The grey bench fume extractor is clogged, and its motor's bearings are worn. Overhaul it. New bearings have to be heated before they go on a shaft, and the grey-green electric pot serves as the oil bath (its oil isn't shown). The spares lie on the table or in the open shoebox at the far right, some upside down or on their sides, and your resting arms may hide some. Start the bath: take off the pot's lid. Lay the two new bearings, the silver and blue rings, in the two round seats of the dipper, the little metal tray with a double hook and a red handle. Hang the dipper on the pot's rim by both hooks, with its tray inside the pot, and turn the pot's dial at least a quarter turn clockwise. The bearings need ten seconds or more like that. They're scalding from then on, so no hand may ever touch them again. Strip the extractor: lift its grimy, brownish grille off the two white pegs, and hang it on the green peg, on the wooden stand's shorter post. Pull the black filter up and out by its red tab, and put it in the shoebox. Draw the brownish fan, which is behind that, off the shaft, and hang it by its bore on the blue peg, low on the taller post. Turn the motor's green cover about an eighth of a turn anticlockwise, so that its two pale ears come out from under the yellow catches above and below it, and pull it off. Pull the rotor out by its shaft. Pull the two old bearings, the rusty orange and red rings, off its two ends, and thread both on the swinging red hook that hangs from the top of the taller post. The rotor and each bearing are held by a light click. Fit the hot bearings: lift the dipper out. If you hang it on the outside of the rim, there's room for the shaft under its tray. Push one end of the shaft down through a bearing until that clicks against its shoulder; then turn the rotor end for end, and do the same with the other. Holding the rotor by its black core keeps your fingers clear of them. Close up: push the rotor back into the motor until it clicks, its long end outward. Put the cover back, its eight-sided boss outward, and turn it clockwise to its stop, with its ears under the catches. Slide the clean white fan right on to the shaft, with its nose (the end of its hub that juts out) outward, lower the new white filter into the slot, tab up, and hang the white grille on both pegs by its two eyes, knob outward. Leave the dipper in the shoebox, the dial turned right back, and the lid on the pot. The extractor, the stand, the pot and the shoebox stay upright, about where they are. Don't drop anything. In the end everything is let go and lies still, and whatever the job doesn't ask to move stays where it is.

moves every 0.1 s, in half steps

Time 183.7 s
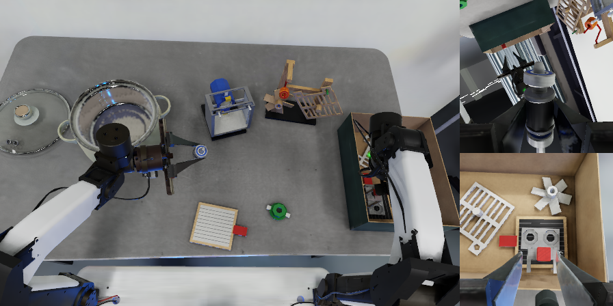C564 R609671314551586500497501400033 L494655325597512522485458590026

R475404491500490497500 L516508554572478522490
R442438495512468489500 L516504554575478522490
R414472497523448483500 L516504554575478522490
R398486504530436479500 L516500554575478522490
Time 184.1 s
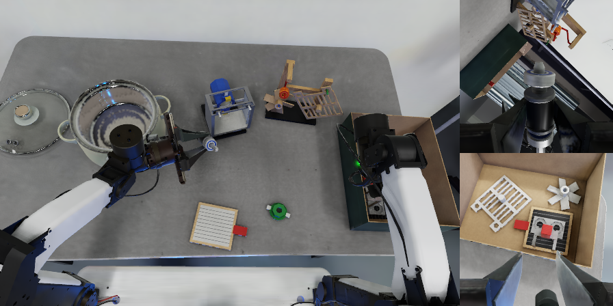C564 R595661313553582520521510403033 L498658334591513540484423562026

R401484515534436478500 L516498554576478521490
R399484517534436478500 L513496551573480521490
R401482515534436478500 L512496547570480521490
R398482515537436478500 L509492536553484515490
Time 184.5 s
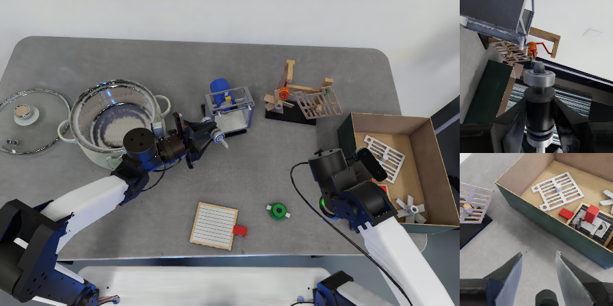C564 R575660315545568558562523425033 L501659342584505553490404525026

R398480515537436478500 L507492524538490511490
R395478515536436479500 L501492513521494505490
R394476514537436481500 L499494504511498503490
R391476514537436481500 L499496501507500502490
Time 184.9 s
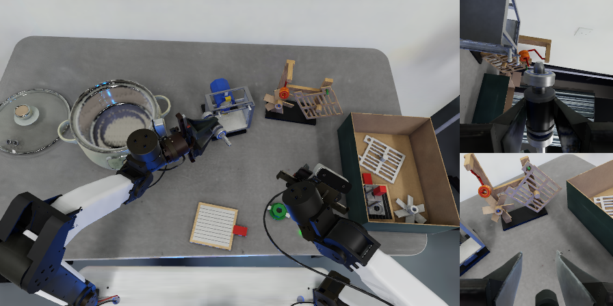C564 R554660316520549585589526464033 L501659345583501556492401514026

R389474512539434479500
R387472512539434479500
R384470509538432482500
R380470508538430482500
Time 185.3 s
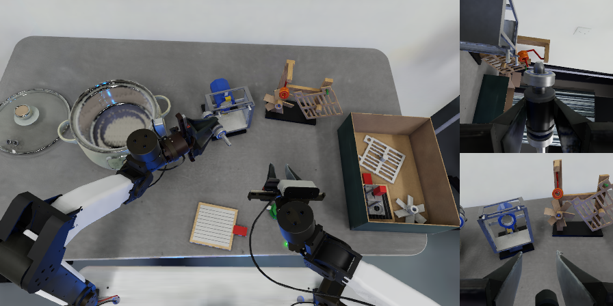C564 R534658317487530594598517508033 L501658345582500557492401512026

R380470505538428482500
R392472504536436485500
R407472501531444489500
R435476510521464493500
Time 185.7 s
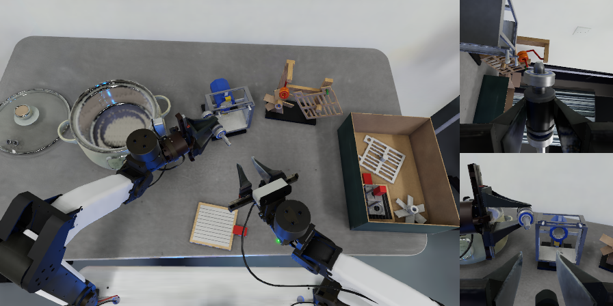C564 R516657318455518587589503545033 L501658345582500557492401512026

R454482519514480497500
R470486524508492500500
R478486524506496503500
R486484514506496503500
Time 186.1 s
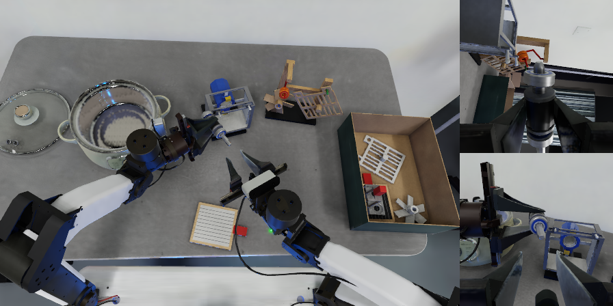C564 R511658323451516586587500550033 L501658345583500557492401512026

R493484504506496503500
R497484500504498504500
R497486500
R497486500
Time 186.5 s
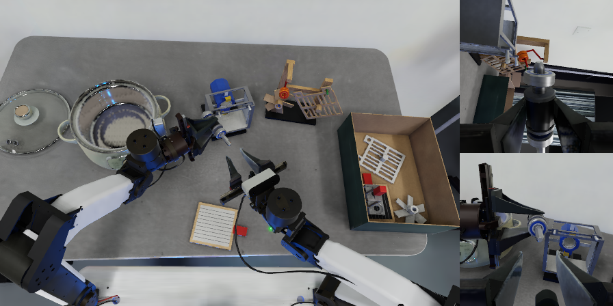C564 R511657323451516586587500550033 L501658345583500557492401512026

R497486500
R497488500
R499492499
R499496499
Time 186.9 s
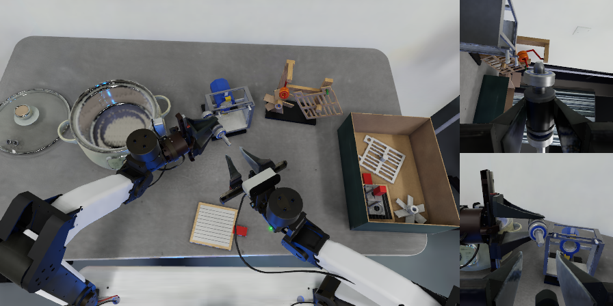C564 R510656323450514586586500550033 L501658345583500557492401512026

hold
hold
hold
R497494508500494500500
R497490517501490501500
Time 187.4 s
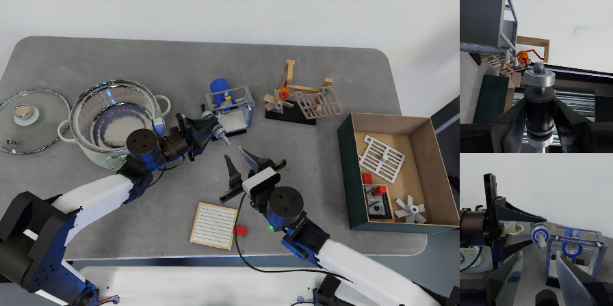C564 R510655324448513584585501552033 L501658345583500557492401512026

R491496525500492500500
R484504527
R481506527
R483504528
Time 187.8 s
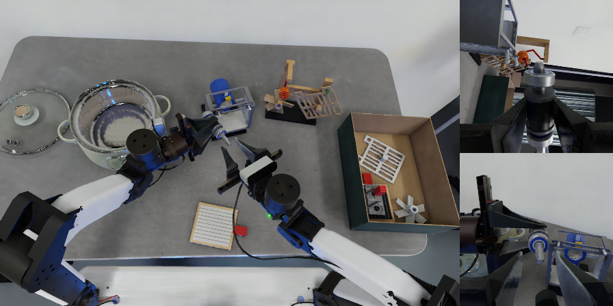C564 R507655329446514583584501554033 L501658345583500557492401512026

R487504524
R490502518
R494502511
R496502507
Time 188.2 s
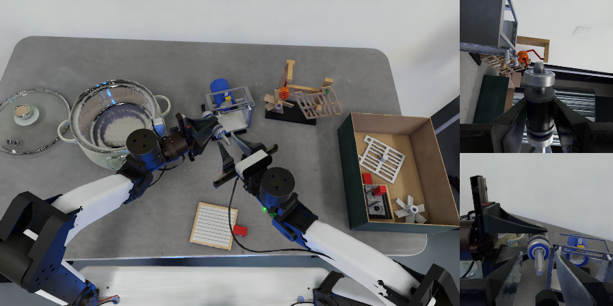C564 R505655332446513583584501554033 L501658345583500557492401512026

R499504504
R500504503
R501502501501500499467
R501502501501500499467
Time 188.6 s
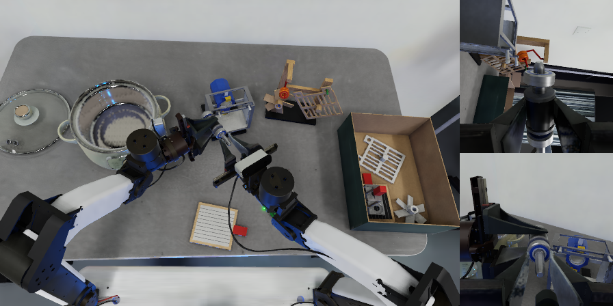C564 R505655332446513583584501554014 L501658345582500557492401512026

R501504501500500500480
R500504500499500499492
R500504500499500499492
R500504500499500499492
R500504500
R500504500
R500504500
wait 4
L501498499500500500518
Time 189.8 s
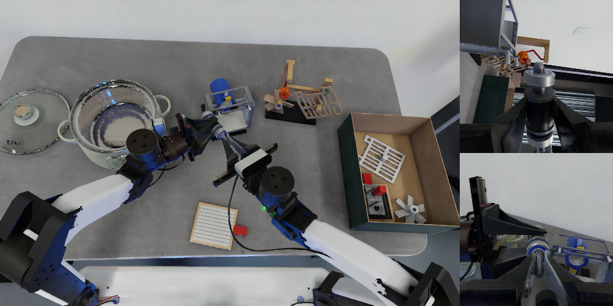C564 R505655333446513583584501554009 L501658345582500557492401512027

L501500499500500500518
L501498499500500500515
R500492500
R500490500
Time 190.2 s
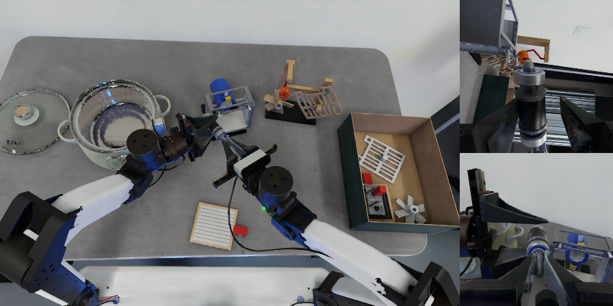C564 R505657333446515583584501554009 L501658345583500556492401512042

R500490500
R500492500
R500492500 L480502488
R500494500 L462502475
